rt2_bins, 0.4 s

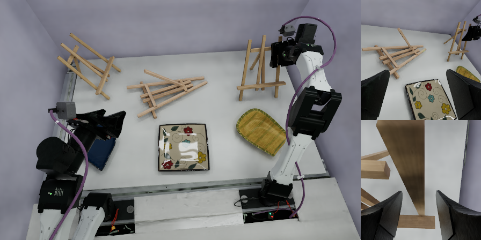R 550 -457 148, 70 -1 -71, 6 -100 7, 50. L 242 216 326, 92 -40 2, -37 -83 41, 88. Camera -95 26 884, 47 -3 -88, -8 -100 -1

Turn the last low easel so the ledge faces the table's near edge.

0 102 128 152 128 127 127 120 189 157 126 127 178 193 60
